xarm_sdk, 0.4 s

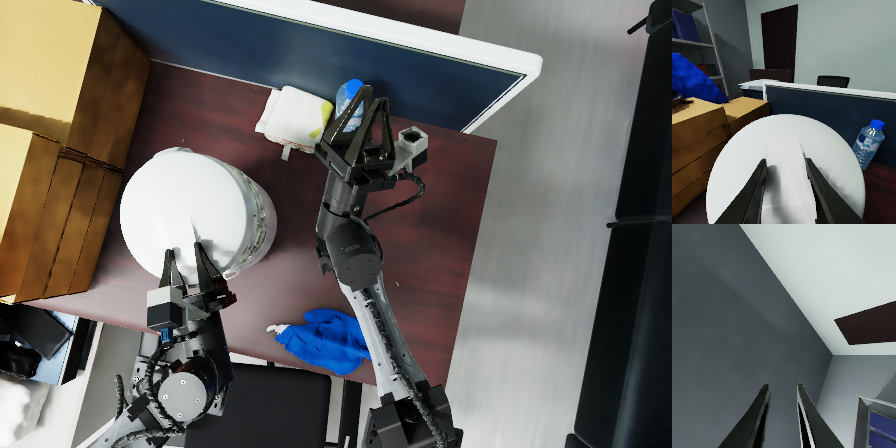R 539 -2 429, 76 -4 65, 52 63 -58, 29. L 313 211 292, 89 45 1, 45 -89 2, 39. Camera 375 6 836, 6 0 -100, 22 -97 1
right.set_servo_cartesian([539.3, -2.2, 428.8, -41.6, 29.8, -63.6])
right.set_gripper_position(263)
left.set_servo_cartesian([313.3, 211.2, 291.9, 72.5, -89.0, 134.4])
left.set_gripper_position(360)

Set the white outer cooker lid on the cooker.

right.set_gripper_position(270)
left.set_servo_cartesian([312.1, 209.5, 287.3, -81.4, -89.7, -72.5])
left.set_gripper_position(0)
